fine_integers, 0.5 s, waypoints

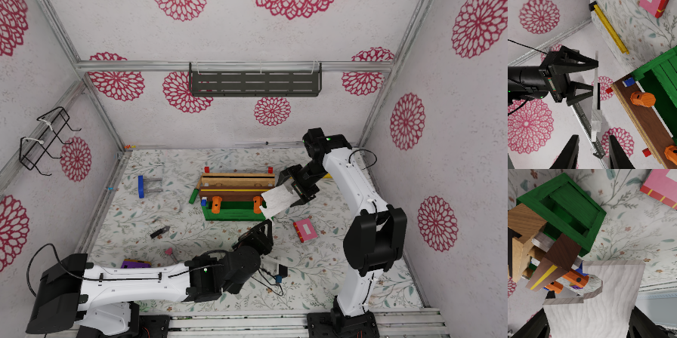R 336 -157 207, 0 51 -86, -78 -54 -31, 73. L 208 -80 244, 85 -46 -25, 4 53 -85, 30. Camera -117 -51 881, 64 0 -77, -1 -100 -1
33581,-15680,20750,-23840,11469,3173,7257,20758,-8021,24438,-5545,18856,-10691,3008

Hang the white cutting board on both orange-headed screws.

33599,-15683,20773,-23836,11466,3163,3125,22546,-9579,24021,-5486,18895,-10787,2994
